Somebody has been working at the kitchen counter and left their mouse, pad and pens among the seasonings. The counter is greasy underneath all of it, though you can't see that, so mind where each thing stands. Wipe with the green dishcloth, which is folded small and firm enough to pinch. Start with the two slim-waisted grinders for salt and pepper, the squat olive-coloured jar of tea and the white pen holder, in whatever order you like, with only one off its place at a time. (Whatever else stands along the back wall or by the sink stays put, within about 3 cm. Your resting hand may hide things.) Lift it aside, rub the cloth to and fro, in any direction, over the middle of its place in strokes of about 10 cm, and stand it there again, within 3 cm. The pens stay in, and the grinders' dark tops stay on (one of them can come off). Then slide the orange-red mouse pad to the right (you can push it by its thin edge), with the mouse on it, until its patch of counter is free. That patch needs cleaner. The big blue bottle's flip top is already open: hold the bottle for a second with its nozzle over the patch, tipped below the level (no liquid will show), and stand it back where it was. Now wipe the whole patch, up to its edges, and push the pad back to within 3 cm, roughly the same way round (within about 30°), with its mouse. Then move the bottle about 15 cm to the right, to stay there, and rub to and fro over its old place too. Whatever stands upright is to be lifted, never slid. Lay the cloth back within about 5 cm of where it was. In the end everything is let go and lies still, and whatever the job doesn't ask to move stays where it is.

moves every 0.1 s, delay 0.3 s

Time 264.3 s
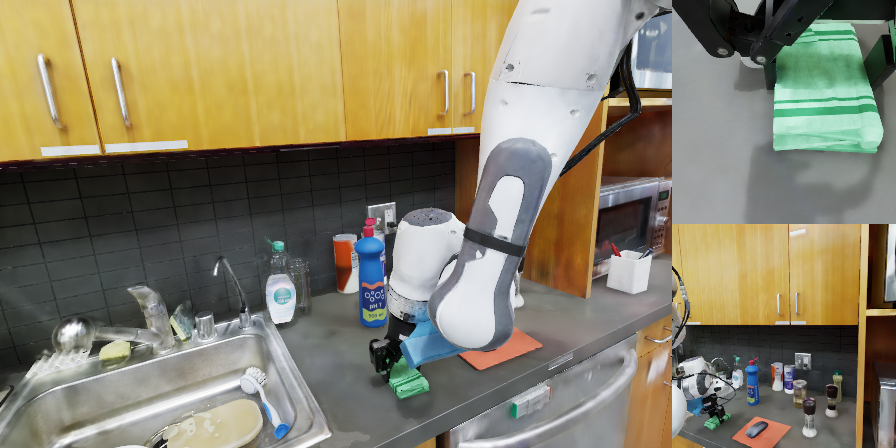C512 R522610391490596528405499469062e578462324

R478506539
R478506539
R487506515
R496507491
R504509467
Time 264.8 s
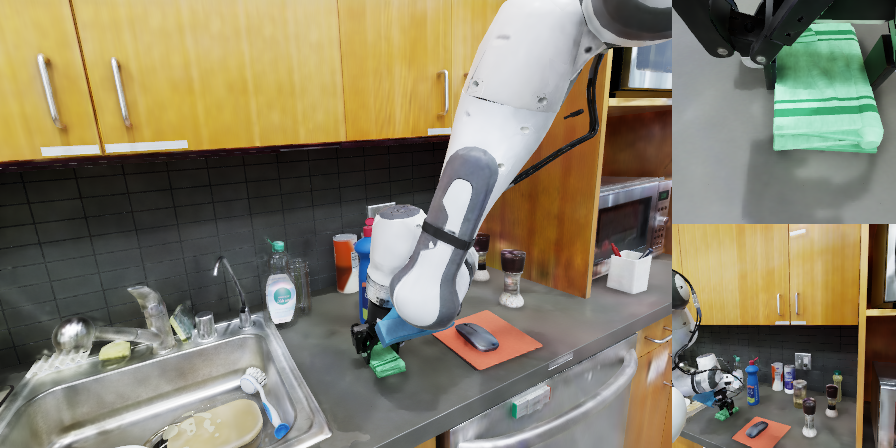C512 R515610406490596528405499469062e575467331

R509507452
R513506446498501498490
R519505437498502498490e506484468
R522505424498502498490
R523504428498503498490
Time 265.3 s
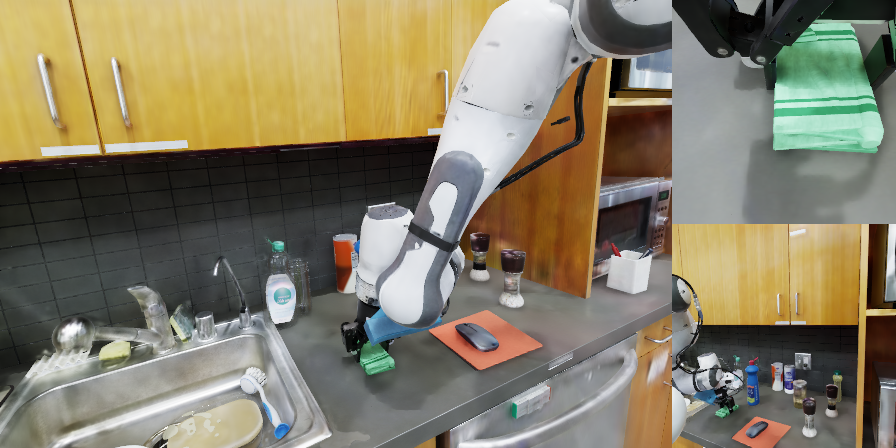C512 R510610407490595528405499468062e574469331

R525501436498503498490
R526502444498503497490
R518502470498503498490e508490487
R513502484498504498490
R502503507498503498490
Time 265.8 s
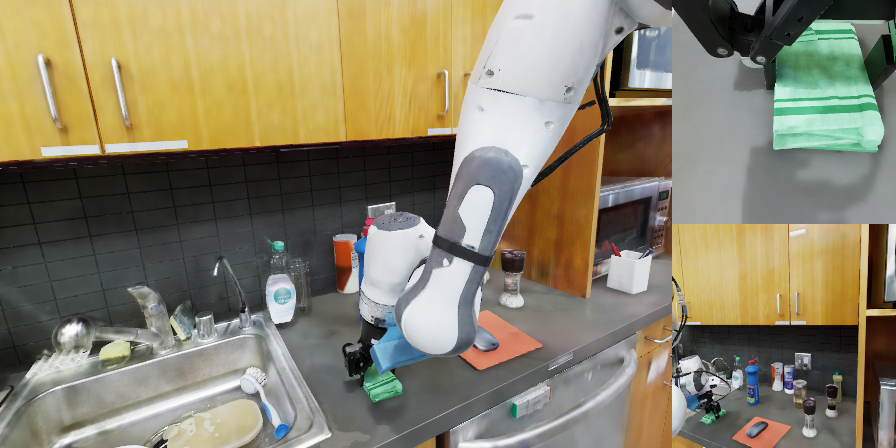C512 R510610388489595528406499467062e574465321

R495502526498503498490
R489502534498503498490
R484502542499502498490
R480502544
R479503541
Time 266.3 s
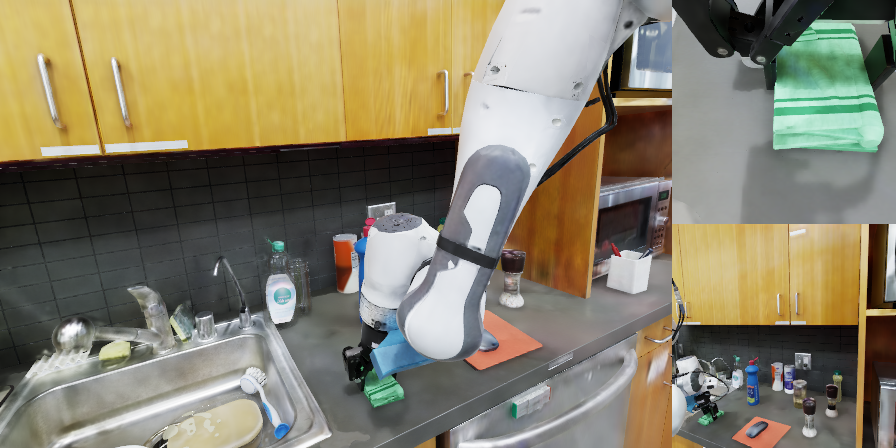C512 R510610387490596527405499468062e574466321

R477504540
R477505539
R488503515
R498504492498500498490
R508505469498500497490
